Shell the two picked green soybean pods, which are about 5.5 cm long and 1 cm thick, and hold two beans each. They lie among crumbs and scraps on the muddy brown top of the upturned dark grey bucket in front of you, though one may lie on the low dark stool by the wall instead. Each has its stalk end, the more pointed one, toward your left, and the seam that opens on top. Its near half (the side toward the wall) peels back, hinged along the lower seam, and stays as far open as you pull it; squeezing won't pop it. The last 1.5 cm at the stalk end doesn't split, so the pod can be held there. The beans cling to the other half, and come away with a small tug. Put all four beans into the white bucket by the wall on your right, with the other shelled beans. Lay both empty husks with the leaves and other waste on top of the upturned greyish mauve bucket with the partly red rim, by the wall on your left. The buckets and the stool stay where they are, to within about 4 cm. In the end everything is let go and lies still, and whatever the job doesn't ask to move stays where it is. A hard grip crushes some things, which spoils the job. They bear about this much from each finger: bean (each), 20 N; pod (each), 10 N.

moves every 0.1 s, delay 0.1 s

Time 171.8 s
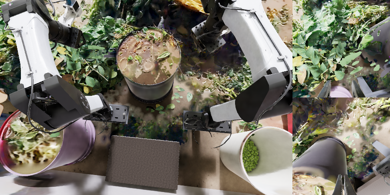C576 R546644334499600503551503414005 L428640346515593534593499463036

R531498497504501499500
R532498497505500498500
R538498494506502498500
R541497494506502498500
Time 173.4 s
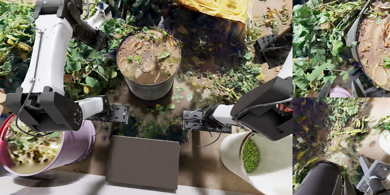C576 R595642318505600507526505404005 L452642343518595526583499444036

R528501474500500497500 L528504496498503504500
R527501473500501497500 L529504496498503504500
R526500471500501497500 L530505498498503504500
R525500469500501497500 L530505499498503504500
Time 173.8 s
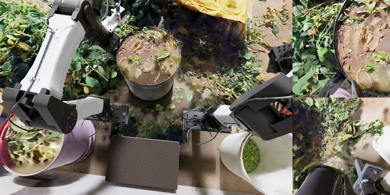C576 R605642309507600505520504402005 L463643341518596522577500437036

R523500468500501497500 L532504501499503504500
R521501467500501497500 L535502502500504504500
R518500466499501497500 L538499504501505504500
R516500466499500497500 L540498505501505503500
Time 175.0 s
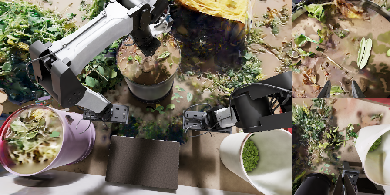C576 R619642279509600501505500400005 L498647337515598510559499419036

R501503472499501499500 L537502499499507504500
R500503477 L530501500499505503500
R497505475500500500500 L517500500500502503500
R496506470499501501500 L503498501
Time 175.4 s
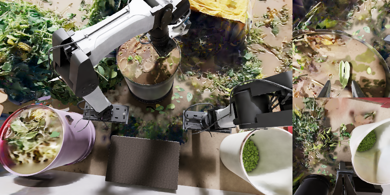C576 R619643270508600499500499400005 L510649336515599507551498414036

R493507464499502501500 L498497502
R491508462499502502500 L498497503
R488511464500501503500 L499497503
R486512466500501503500 L499497503
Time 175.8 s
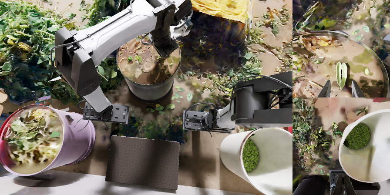C576 R617644258506600498493498400005 L510649335514599506551498414036

R484514468501501503500 L500498503
R483516469501501503500 L499500502
R483516471502500503500 L499501501
R486515475501500502500
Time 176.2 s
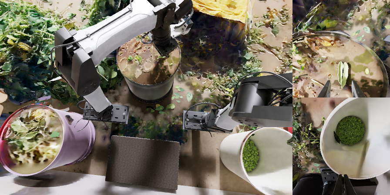C576 R611647246501600498486499401005 L510648336513599507552499415036

R489513481501499501500
R494510489
R495509491501498500500
R496509491
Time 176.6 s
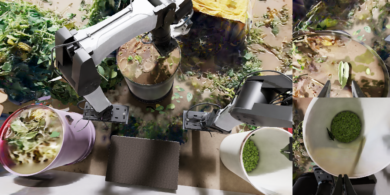C576 R607649240500600499483499401005 L510648336513599507553499415036

R495510491501499501500
R496510492
R496509494
R496509494501499500500
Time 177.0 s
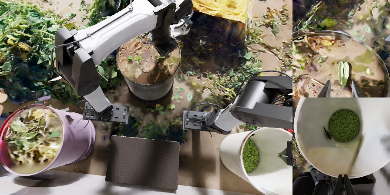C576 R605651237499600499482499402005 L510648336513599507553499415036

R496509494
R496508494501500501500
R498508497
R499507499
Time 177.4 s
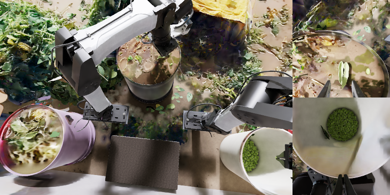C576 R604652235498600500481499402005 L510648336513599507553499415036

R500505500
R500505501
R500505501
R500505501
R500504501
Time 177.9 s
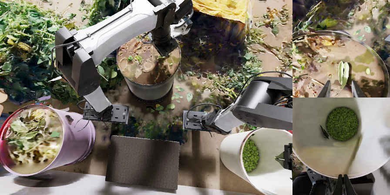C576 R604652234497600500482499402005 L510648336513599507553499415036

R501503501
hold
hold
hold
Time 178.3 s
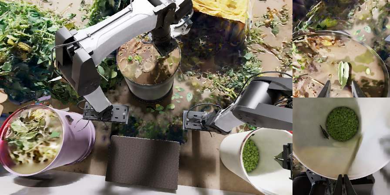C576 R604653234497600500482499402005 L510648336513599507553499415036

hold
R500513500 L501505500500503500500
R500527500 L502509500500505500500
R500537500 L501513499500504500500
R503539498 L500516499500503501500
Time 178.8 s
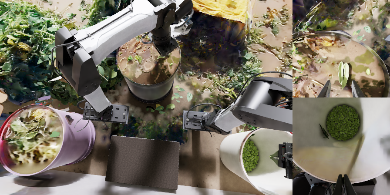C576 R603659235495600501482500402005 L510648336513599507552500414036

R507537495499500496500 L499518498
R509536494498500496500 L499517499
R510535494498500496500 L499517499
R510535494498500496500 L499518499
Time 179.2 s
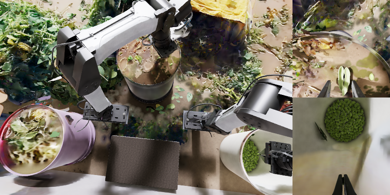C576 R601672236494600502482501402005 L510652336513599507551500414036

R509535495498500495500 L499514499
R509534495498500495500 L499510499
R509533495498500495500 L499507498
R510533494498500496500 L498507498
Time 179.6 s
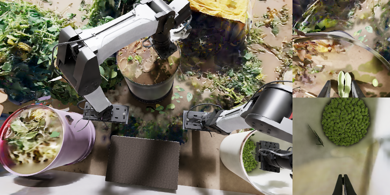C576 R601684236494600502482501402005 L510654336513599507551500414036

R510532495498500496500 L498507497499502501481
R510532495498500496500 L497507497499502501481
R510531495498500495500 L497498498499501501490
R510532495498500495500 L497489497
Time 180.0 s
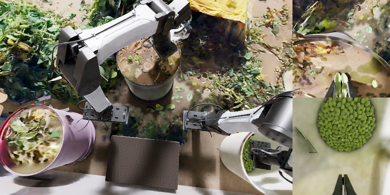C576 R601695236494600502482501402005 L511654336514599507550499413020

R510532495498500496500 L497481497
R510532495498500496500 L498472499
R510531495498500496500 L500468500
R509531495498500496500 L499468499
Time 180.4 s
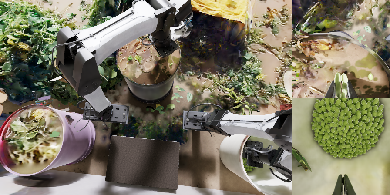C576 R601706236494600502482501402005 L511650336514599507550499413020

R509530496498500496500 L497479497
R509526496498500496500 L496488497
R509522496498500496500 L497495497
R509513496498500496500 L498496499
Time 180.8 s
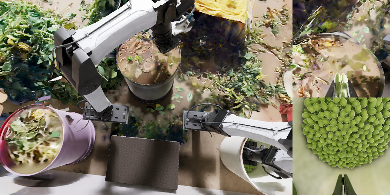C576 R601716236494600502482501402005 L511644336514599507550499413020

R507511497498500496500 L500495500
R505510498 L501495501
R503511499 L501496501
R503511500 L501498501
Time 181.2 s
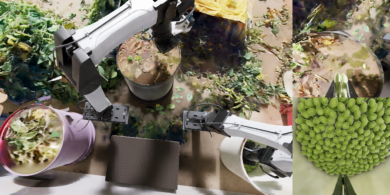C576 R602719235497600500482499402005 L510644336513599507550499413020

R503510500
R503509500
R503509500
R503506500
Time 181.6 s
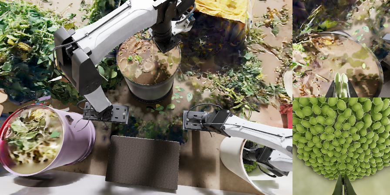C576 R602723235497600500482499402005 L511643336513599507550499413020

R503504500
R503501500
R503501500
R502501501
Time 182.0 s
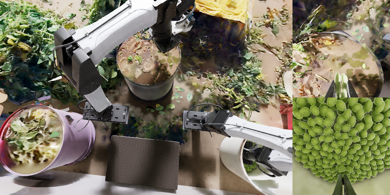C576 R603723235498600499482499402005 L511643336513599507550499413020

R502501501
R502501501
hold
R502500500
R502500499
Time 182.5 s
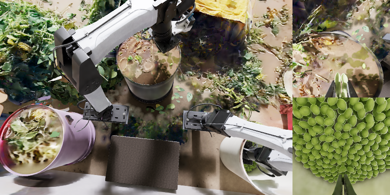C576 R602724235497600500482500402005 L511643336513599507550499413020

R502500499
hold
hold
hold
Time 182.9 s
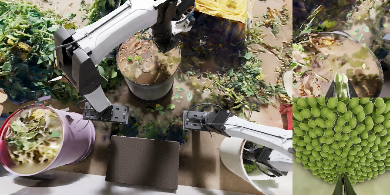C576 R603724235498600500482500402005 L511643336513599507550499413020

hold
R500500500500500501518 L486499505501495500500
R500500500500500501518 L472497510502490499500
R499500500500500501511 L462496512502487498500
R498500501 L454493512503484497500
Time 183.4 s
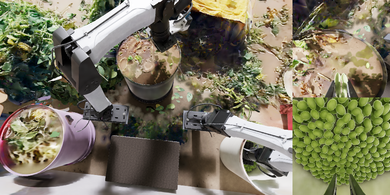C576 R604724234498600500482499402022 L507644338512599507553499415020

R497500501 L455490512504484496500
R497500501 L462492510504486497500
R498491501 L462494507504485497500
R499481500 L460496505504484497500
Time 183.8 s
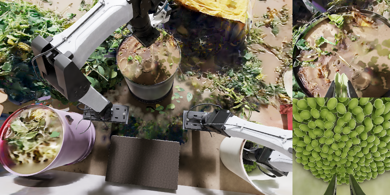C576 R603724235498600500482500402022 L493642342513599511566500425020

R500477499 L462497503503484497500
R502470498 L460495502504483497500
R501469499 L460496500505482497500
R498473500 L464498498504484498500
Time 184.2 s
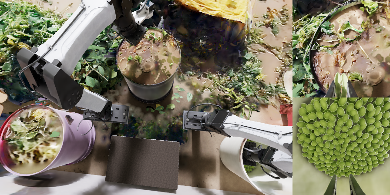C576 R604718234498600500482500402022 L481641344512598516577501436020

R498471501 L462497497504483498500
R498469501 L461497498504482498500
R499474500 L468499497503485498500
R501471498 L467499497504485498500
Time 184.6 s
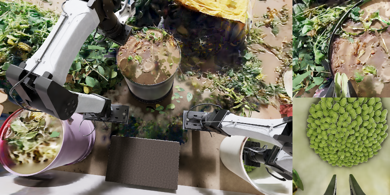C576 R603710235497600501482500402022 L468640344510597521587501451020

R501469499 L465499497504485498500
R501463499 L458500497504481498500
R501459498 L457499497503480498500
R500459499 L459500497503480498500
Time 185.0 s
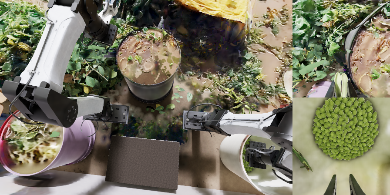C576 R603701234498600500483500402022 L456640344506597525594502467020

R498459501 L460501497502480499500
R497459501 L461502496501480499500
R496459502 L461501496501479499500
R497458502 L460501493501478499500
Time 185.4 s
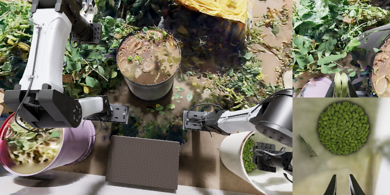C576 R604690234498600500483500402022 L442639344501596527599502488020

R497457502 L460501491502478499500
R497456502 L460501489502478499500
R496455502 L461501487502478499500
R496454502 L462501485502478499500
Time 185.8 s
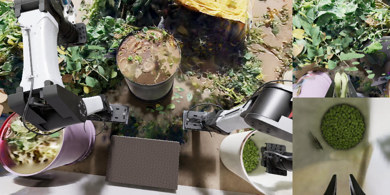C576 R605678234498600500483500402022 L428639343495596526599502512020

R495454503 L463501483502478499500
R495453503 L465501481502478499500
R495452504 L466501479502478500500
R500453511500499499500 L468501477502479500500
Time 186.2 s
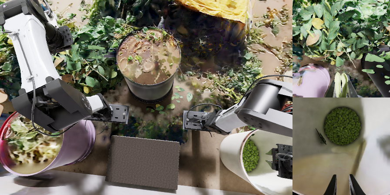C576 R605665233498600500483500402022 L415639338489596524594502535020

R505454518499497499500 L469501476502479500500
R504466518 L479501482502484500500
R508473523499497498500 L480501480502484500500
R511478527499497497500 L478501477502482500500
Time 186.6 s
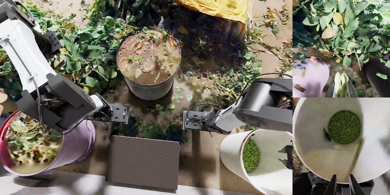C576 R608653237498600500487500401022 L405639332485596522585501552020

R516478533498496495500 L473501470502478500500
R518478534498496494500 L473501468502478500500
R517479536498497493500 L475501467501478501500
R516481537499497492500 L477502467501478501500
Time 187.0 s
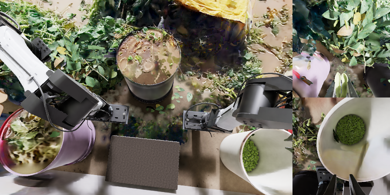C576 R613649248499600499495499400022 L396639323481596519572501569020

R515483538500497492500 L479502466501478500500
R514483538500497491500 L479503465501478499500
R513484539500497491500 L480504463501478499500
R511484539501497491500 L481504463500479498500
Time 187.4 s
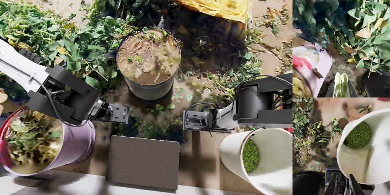C576 R617647260502600499504499400022 L388639312478596514554500584020

R509485539501497491500 L482505462500479497500
R507485539502497491500 L483505462500478497500
R504486540502497492500 L485503460500478498500
R502487540503497492500 L487502460500478498500
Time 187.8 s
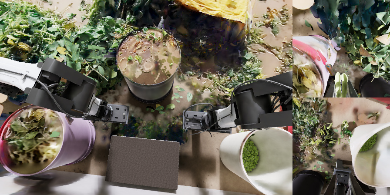C576 R618645274505600499512499401022 L382641299478597508534500594020

R499488540503497493500 L490503459500478498500
R497489540503497494500 L492505459501478497500
R494489540504498494500 L494507457501478497500
R493489540504498494500 L495507456501478497500
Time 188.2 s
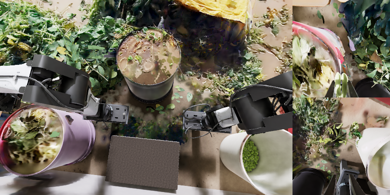C576 R615645287505600501521500402022 L378643286481598503512499599020

R496490527504500494500 L497504471500485498500
R494490527504499494500 L497505473500484498500
R492490529504498495500 L497507471500481498500
R486490536504496495500 L497512468500481498500
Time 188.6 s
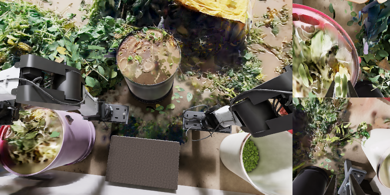C576 R612645296505600502525501403022 L377646275484599500494499600020

R483490537505496495500 L497515469500485499500
R481490535505497496500 L498520481500491501500
R480490534505497496500 L499526490500495501500
R478490533506497496500 L502523496
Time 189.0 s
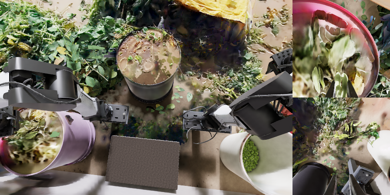C576 R604645308504600503534502406022 L375650266486599498480499598020

R476490532506497496500 L500513498
R474490531506498497500 L499505498
R472490530506497497500 L500504498
R471490527506497498500 L502504498
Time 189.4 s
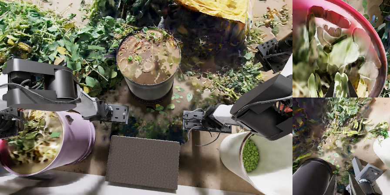C576 R594645317503600504542502409022 L375653266485599498480499598020

R470490526506497498500 L503505499
R468490524506498498500 L504504499
R467490523506498499500 L503503500
R466490520506498499500
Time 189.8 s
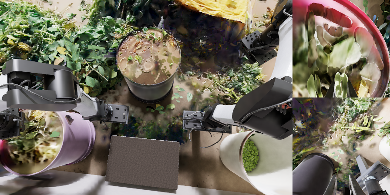C576 R583644324502600505549503413022 L375654266486599498479499598020

R465491519506497499500
R464491517505497500500
R464492515504497500500
R463492514503498500500
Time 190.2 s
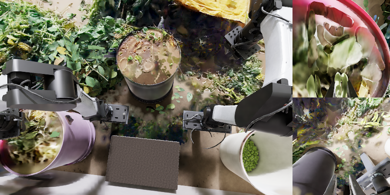C576 R570644329501600506556505417022 L375655266486599498478499598020

R462494511502498500500
R461495508501497501500
R461494506501497501500
R474494505
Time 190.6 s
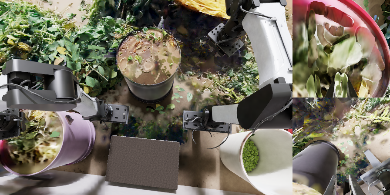C576 R556644331500600505562505422022 L376655266486599498478499598020

R476494504501500500500
R478494502501500500500
R475494502501499500500
R483495501
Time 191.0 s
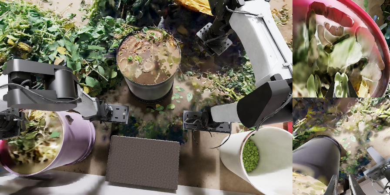C576 R548644332499600504565504424022 L376654266486599498478499598020

R487495501501501500500
R489495501501501499500
R487495501501499499500
R488495501
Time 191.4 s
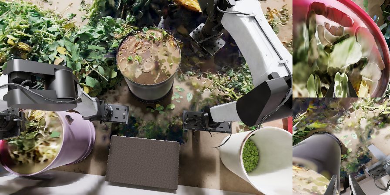C576 R542644331499600502566502425022 L376654266486599498478499598020

R491494501
R492494501
R492495501502500499500
R492495501
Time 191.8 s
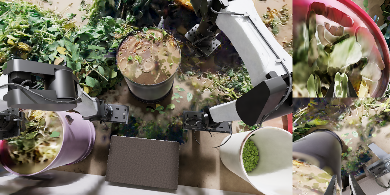C576 R539643330499600501567502426022 L376654266486599498478499598020

R495495502
R498495503
R501494504503501499500
R501495504
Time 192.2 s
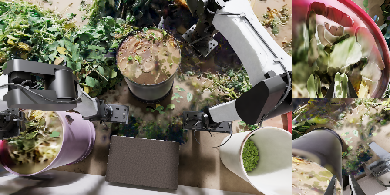C576 R537644330499600501568501427022 L376654266486599498478499598020

R501495504
R501495503
R501495503
R501496502
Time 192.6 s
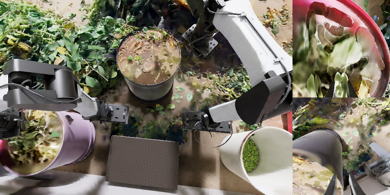C576 R537643330499600501568502426022 L376654266486599498478499598020

R501498501
R501499501
R501499500
hold
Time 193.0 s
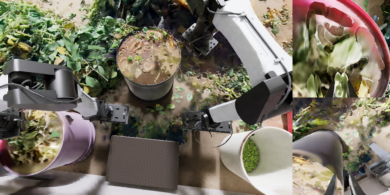C576 R537643331500600502567502426022 L376654266486599498478499598020

R486499496499497500500
R472499492498495500500
R461500488497493500500
R463504488495494499500
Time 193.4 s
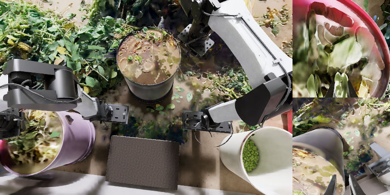C576 R532642330500600503571502430022 L376654266486599498478499598020

R471507490494497499500
R478509492495499499500
R482510493496500499500
R484511494496501500500
